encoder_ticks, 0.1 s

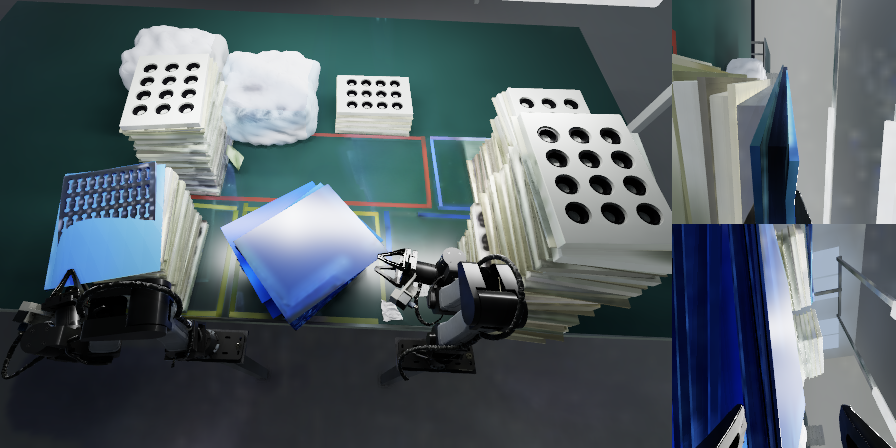R joints -1 92 6 76 -80 -89, 212 -149 284, 20 98 -3, 19 0 98, 59. L joints 100 82 21 61 80 -91, 116 595 356, 94 35 0, -1 2 100, 15. Camera -139 -22 1142, 48 0 -88, 4 -100 2
2035,3095,2112,2915,1143,1035,59,3188,2985,2291,2741,2959,1013,15

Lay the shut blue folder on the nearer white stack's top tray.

2040,3108,2096,2996,1138,1077,58,3188,2985,2291,2741,2959,1013,0
